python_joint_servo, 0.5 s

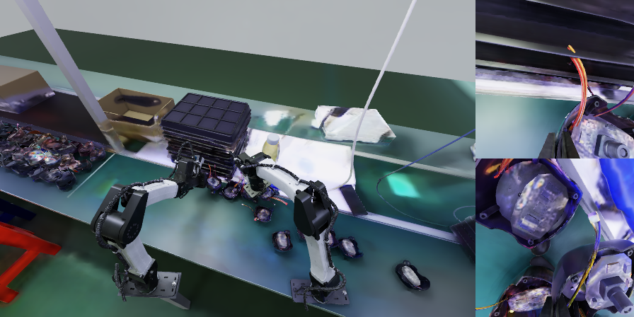R joints 37 122 106 -76 13 2, 345 -96 95, 12 -19 -97, 56 -80 23, 3. L joints -15 100 54 4 8 -9, 438 171 81, 68 -32 -66, -25 -95 21, 6. Camera -118 -3 831, 68 1 -73, 4 -100 2
right.servo_j([0.645, 2.122, 1.853, -1.324, 0.227, 0.040])
right.gripper.move(0.003)
left.servo_j([-0.255, 1.737, 0.942, 0.074, 0.141, -0.157])
left.gripper.move(0.006)

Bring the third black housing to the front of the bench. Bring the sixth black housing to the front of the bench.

right.servo_j([0.644, 2.097, 1.924, -1.414, 0.220, 0.045])
right.gripper.move(0.000)
left.servo_j([-0.254, 1.692, 0.942, 0.038, 0.146, -0.156])
left.gripper.move(0.000)
